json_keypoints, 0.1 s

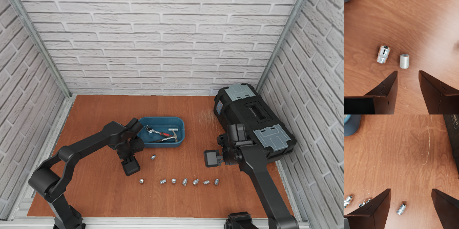R 251 -274 154, 43 5 -90, 12 -99 0, 48. L 273 133 63, 1 0 -100, -88 -48 -1, 25. Camera -115 -58 883, 63 -1 -78, 0 -100 1
{"right": {"points": [199.2, -280.2, 262.3, 246.7, -240.2, 154.2, 255.0, -307.2, 154.1]}, "left": {"points": [271.4, 132.4, 183.0, 253.6, 121.8, 62.8, 292.7, 143.3, 63.4]}}

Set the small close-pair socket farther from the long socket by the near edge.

{"right": {"points": [199.2, -280.2, 262.4, 246.5, -239.2, 154.2, 255.0, -308.2, 154.2]}, "left": {"points": [277.2, 134.5, 183.9, 257.2, 124.6, 63.8, 297.4, 145.2, 63.9]}}
